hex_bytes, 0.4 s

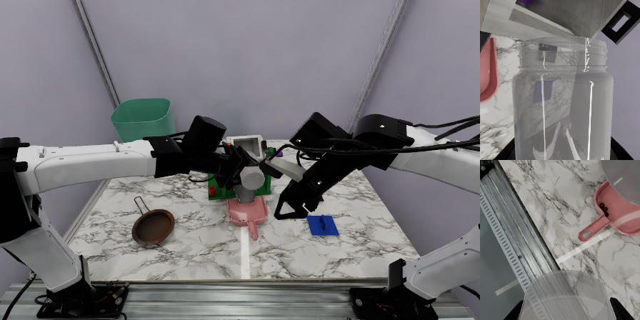R 110 401 308, -49 87 3, 50 26 83, 62. L 34 404 434, 77 54 35, 51 -84 18, 62. Camera 636, 1 64 77, 100 -1 0

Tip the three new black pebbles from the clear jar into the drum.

80080080080080080075A6D7689854601A76DB098F
